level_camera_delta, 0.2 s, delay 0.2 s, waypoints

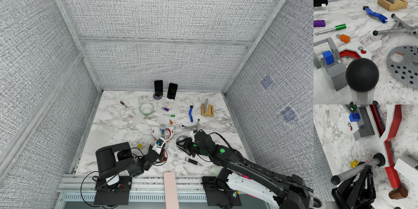R 152 746 280, -66 64 38, 55 77 -33, 34. L 59 811 312, 56 29 77, 81 0 -59, 13. Camera 882, 2 79 62, 100 -2 0

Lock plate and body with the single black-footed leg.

R499499500500500501499 L492502504498451499487
